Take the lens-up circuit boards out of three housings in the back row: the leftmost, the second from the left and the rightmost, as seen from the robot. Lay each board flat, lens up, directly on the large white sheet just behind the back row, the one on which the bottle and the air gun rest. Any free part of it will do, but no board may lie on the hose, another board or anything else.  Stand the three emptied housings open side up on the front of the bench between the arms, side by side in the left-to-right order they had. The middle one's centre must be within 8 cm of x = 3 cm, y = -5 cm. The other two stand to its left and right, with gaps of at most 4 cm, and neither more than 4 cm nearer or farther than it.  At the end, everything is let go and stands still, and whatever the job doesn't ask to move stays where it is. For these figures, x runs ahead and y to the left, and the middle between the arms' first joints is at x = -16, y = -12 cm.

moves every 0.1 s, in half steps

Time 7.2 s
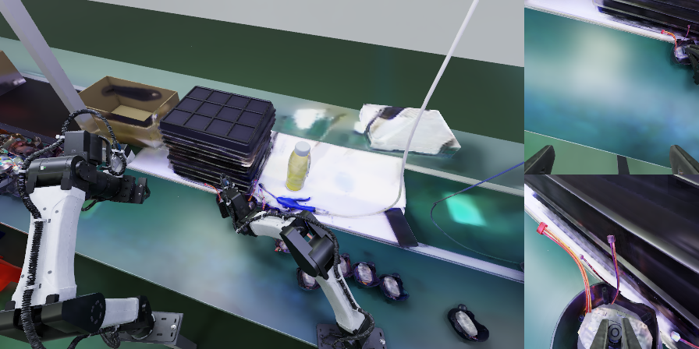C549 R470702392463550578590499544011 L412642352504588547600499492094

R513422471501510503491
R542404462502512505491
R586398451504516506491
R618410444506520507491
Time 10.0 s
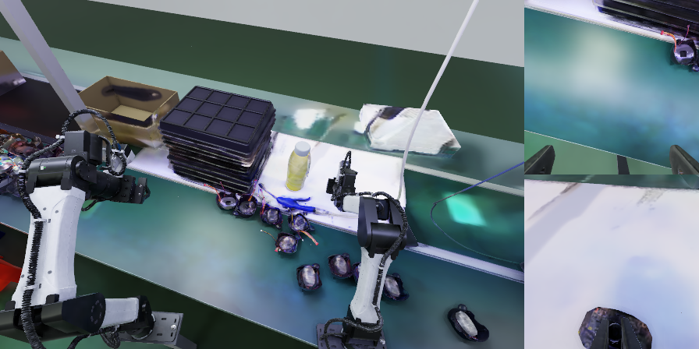C549 R591706420517553583598499481010 L412642352504588547600499492094

R499500513513492501491
R499498508511494500491
R500498504508494501491
R500498504506494501491
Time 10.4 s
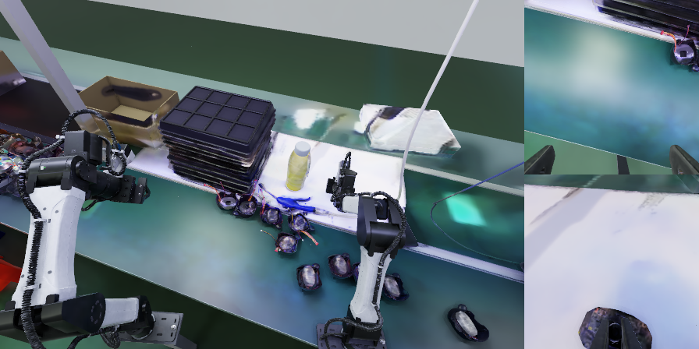C549 R590706421516551585598499482011 L412642352504588547600499492094

R501498503506494501491
R501498503506494501491
R501498503506496501491
hold
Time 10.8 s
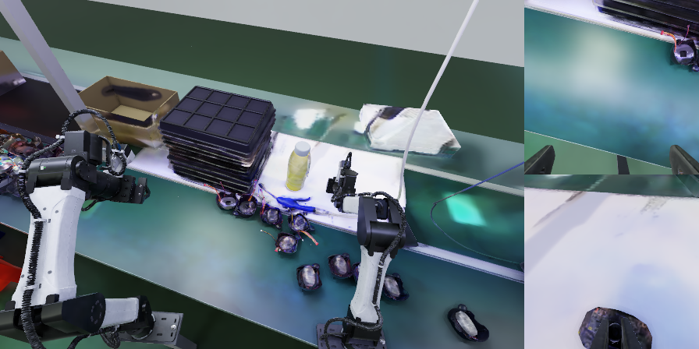C549 R590706422514549586599500484011 L412642352504588547600499492094

hold
R500504496
R500506496
R502504496
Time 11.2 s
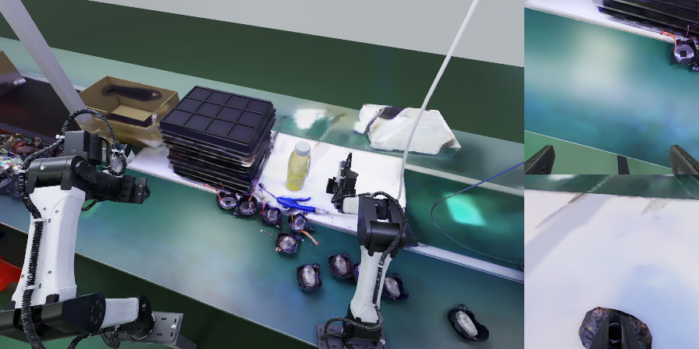C549 R590706421514548587599500484011 L412642352504588547600499492094

hold
hold
R501498498500500500515 L502500501500500500460
R501496498500500500515 L502502501500500500460
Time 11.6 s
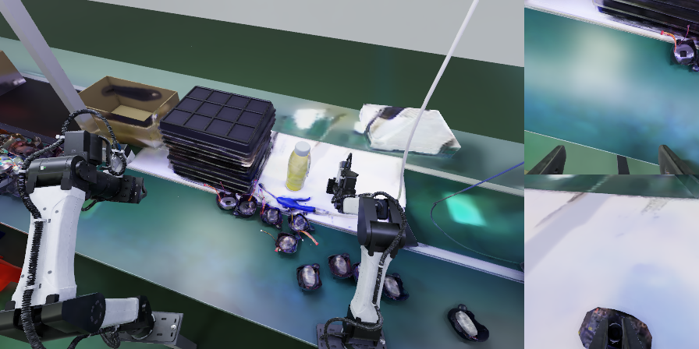C549 R590706421514548587599500484018 L412642352504588547600499492066

R499484493500500500513 L508508506501498498460
R497468488 L513516510501496498473
R473452468500496500500 L525526518503494497482
R450428451500492500500 L533530524508492497500
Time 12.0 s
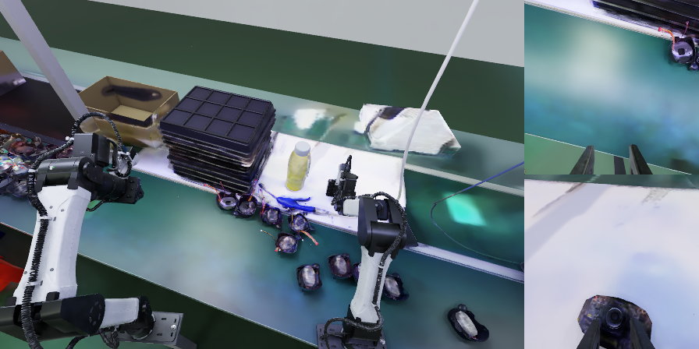C549 R590708418514551585599500484024 L415646353506589545600497492029

R414410428499474497500 L541534532512488497500
R382404416498454495500 L543532537517484497500
R355420403494438493500 L551536547520480494500
R345442397488430492500 L558542557523476493500
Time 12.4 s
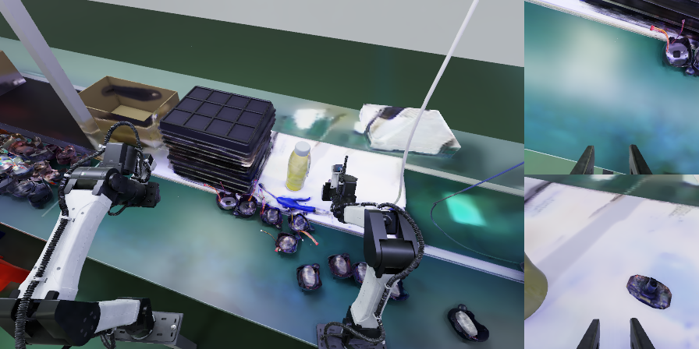C549 R575695405498550587600497504024 L424656357507589545600495495029

R337462395485426493500 L563548564524474491500
R330472396482424492500 L565550569526472490500
R322482404482424492500 L565550574527470488500
R318488408482424492500 L566554578527470488500
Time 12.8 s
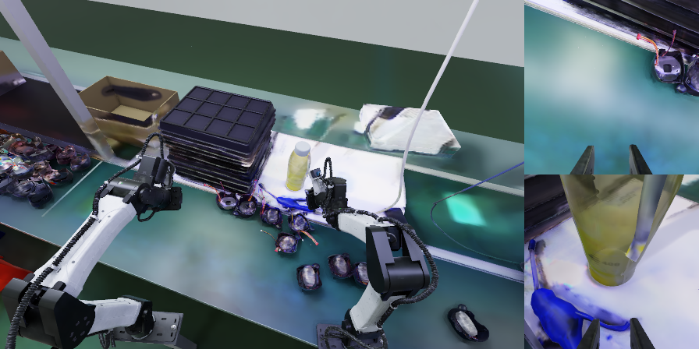C549 R549691393469554578591495540024 L436667363506586551600491502029

R317496415480424491500 L567558579525470489500
R321492421480426491500 L567558579525470489500
R324478433485428493500 L561548574525472489500
R326480439485428493500 L555542569523472488500
